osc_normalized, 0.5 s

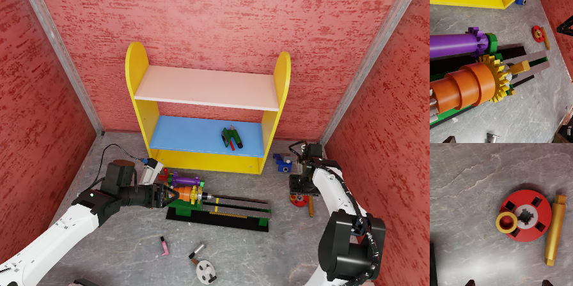R 386 -361 122, 25 -11 -96, -6 -99 9, 50. L 291 108 213, 37 -75 -55, -36 -66 65, 71. Camera -60 -33 882, 66 0 -75, 4 -100 3

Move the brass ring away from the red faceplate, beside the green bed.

[0.137, -0.071, -0.315, 0.102, 0.010, -0.126, -0.07, 0.000, 0.000, 0.000, 0.000, 0.000, 0.000, -0.51]
